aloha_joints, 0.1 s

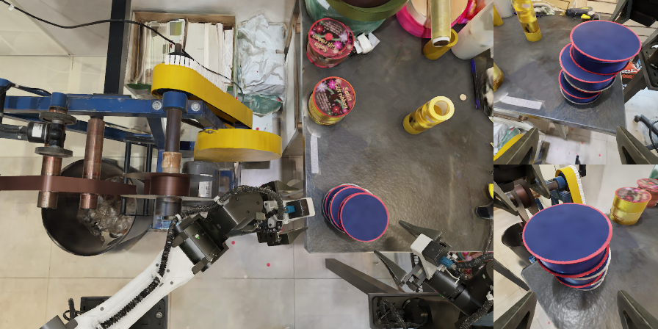R joints -5 20 21 -38 -45 -26, 180 -246 118, 62 66 -42, 72 -69 -2, 77. L joints -50 95 59 3 27 15, 243 -54 121, 14 -86 -49, -98 -17 3, 75. Camera 233 53 843, 14 0 -99, -1 -100 0
[-0.869, 1.664, 1.035, 0.048, 0.472, 0.254, 0.80, -0.087, 0.353, 0.372, -0.659, -0.792, -0.460, 0.82]

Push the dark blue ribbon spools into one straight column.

[-0.886, 1.727, 1.026, 0.162, 0.516, 0.283, 0.79, -0.028, 0.330, 0.347, -0.549, -0.756, -0.390, 0.82]
